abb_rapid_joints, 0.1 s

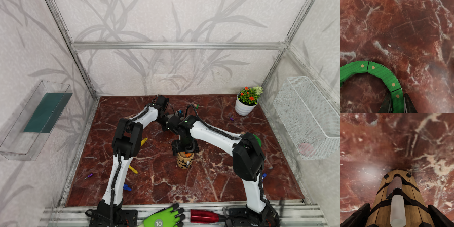R joints 46 119 99 -71 0 39, 274 -18 76, -1 0 -100, 13 -99 0, 79. L joints -21 139 110 -42 28 51, 472 31 18, 10 -55 -83, -98 -22 2, 17. Camera -124 66 885, 63 -1 -78, -1 -100 1
T_ROB_R: MoveAbsJ [45.6,119.1,98.9,-70.5,-0.2,39.2], vmax, fine, tool0;
T_ROB_R: g_MoveTo 78.7;
T_ROB_L: MoveAbsJ [-21.2,139.2,110.4,-41.8,27.8,51.1], vmax, fine, tool0;
T_ROB_L: g_MoveTo 17.1;

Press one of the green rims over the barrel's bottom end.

T_ROB_R: g_MoveTo 71.4;
T_ROB_L: MoveAbsJ [-21.3,139.1,110.3,-41.0,27.7,51.2], vmax, fine, tool0;
T_ROB_L: g_MoveTo 11.7;
